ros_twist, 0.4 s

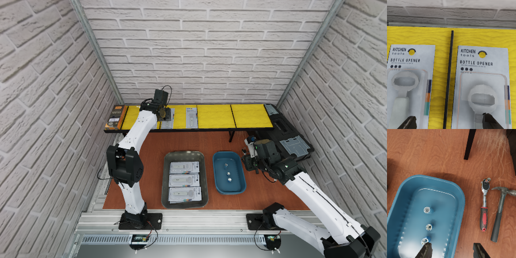R 248 -208 197, 61 16 -78, 27 -96 1, 42. L 490 240 240, 62 12 -77, 10 -99 -8, 59. Camera -124 61 886, 63 -1 -78, 0 -100 1

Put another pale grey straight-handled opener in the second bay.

right_twist: {linear: {x: 0.000, y: 0.000, z: 0.000}, angular: {x: 0.00, y: 0.00, z: 0.00}}
right_gripper: {position: 0.042}
left_twist: {linear: {x: 0.001, y: -0.005, z: 0.000}, angular: {x: 0.00, y: 0.01, z: -0.01}}
left_gripper: {position: 0.060}
